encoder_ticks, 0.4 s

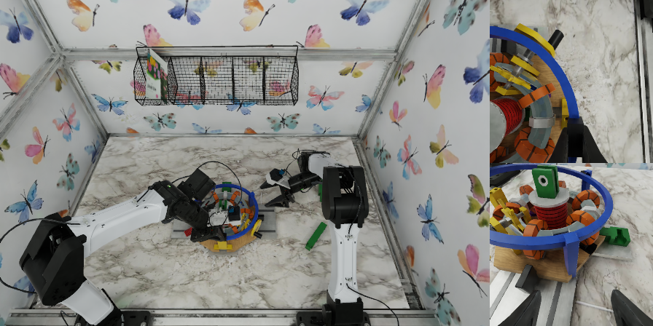R joints 3 136 98 -66 -62 -106, 392 -135 67, -15 89 -44, 98 18 1, 73. L joints -42 94 68 -46 27 42, 214 14 129, -9 -52 -85, -99 1 10, 14. Camera -122 -60 883, 63 0 -78, 0 -100 0
2079,3594,3158,1298,1341,843,73,1570,3117,2824,1526,2360,2529,14

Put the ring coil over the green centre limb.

2079,3594,3158,1298,1341,843,74,1572,3120,2816,1552,2341,2521,0
